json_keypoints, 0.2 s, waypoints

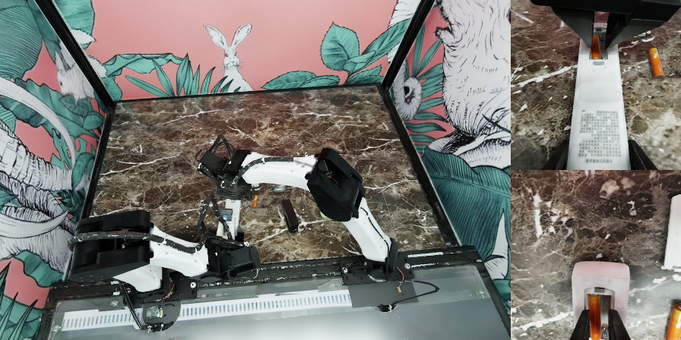R 268 89 33, 27 8 -96, -14 -98 -12, 15. L 153 107 13, 80 -11 -59, -15 -99 -2, 48. Camera -155 38 853, 52 -3 -85, -8 -100 -2
{"right": {"points": [236.1, 79.5, 148.6, 270.5, 106.2, 35.5, 265.8, 71.9, 31.3]}, "left": {"points": [57.2, 120.0, 84.0, 148.1, 72.7, 12.7, 158.3, 140.4, 13.8]}}

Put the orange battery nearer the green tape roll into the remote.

{"right": {"points": [237.8, 86.1, 167.5, 259.2, 108.9, 50.3, 254.4, 74.2, 47.9]}, "left": {"points": [57.4, 119.4, 85.3, 150.4, 92.4, 13.4, 154.4, 116.7, 13.5]}}
